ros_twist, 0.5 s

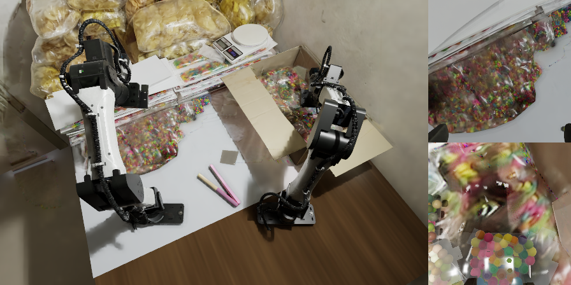R 448 -357 90, 56 0 -83, 0 -100 0, 33. L 274 276 306, 46 0 -89, 0 -100 -1, 94. Camera -198 8 896, 48 2 -88, 1 -100 -1

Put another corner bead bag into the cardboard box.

right_twist: {linear: {x: 0.001, y: 0.000, z: -0.001}, angular: {x: 0.00, y: 0.00, z: 0.00}}
right_gripper: {position: 0.028}
left_twist: {linear: {x: 0.000, y: 0.000, z: 0.000}, angular: {x: 0.00, y: 0.00, z: 0.00}}
left_gripper: {position: 0.094}
